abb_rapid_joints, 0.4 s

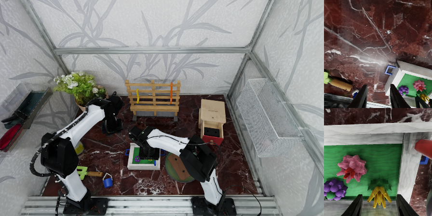R joints 55 115 87 -62 -1 55, 220 5 65, 0 2 -100, -3 -100 -2, 47. L joints -19 105 91 -77 -1 -36, 321 195 144, 0 3 -100, 29 -96 -2, 31. Camera -111 -71 898, 63 1 -78, 0 -100 -1
T_ROB_R: MoveAbsJ [54.9,114.9,86.8,-62.4,-1.1,55.4], vmax, fine, tool0;
T_ROB_R: g_MoveTo 46.6;
T_ROB_L: MoveAbsJ [-18.9,104.8,91.2,-76.9,-1.2,-36.5], vmax, fine, tool0;
T_ROB_L: g_MoveTo 31.2;

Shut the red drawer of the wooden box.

T_ROB_R: MoveAbsJ [45.5,99.3,77.2,-61.3,0.4,47.7], vmax, fine, tool0;
T_ROB_L: MoveAbsJ [-22.4,106.4,91.8,-75.6,-0.8,-22.6], vmax, fine, tool0;
T_ROB_L: g_MoveTo 30.0;
